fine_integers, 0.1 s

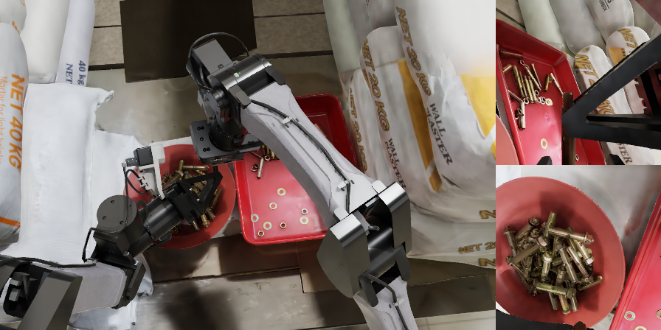R 409 13 241, 5 28 -96, 20 -94 -26, 9. L 375 24 229, 59 -80 -11, -35 -37 86, 39. Camera 52 -21 934, 44 -3 -90, -10 -99 -2
40901,1299,24062,-28485,-2833,-1176,871,37479,2388,22929,17520,974,8634,3884

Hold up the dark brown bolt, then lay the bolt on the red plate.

40803,1209,23873,-28519,-2868,-1061,0,38131,1932,22155,17639,1125,8549,3954
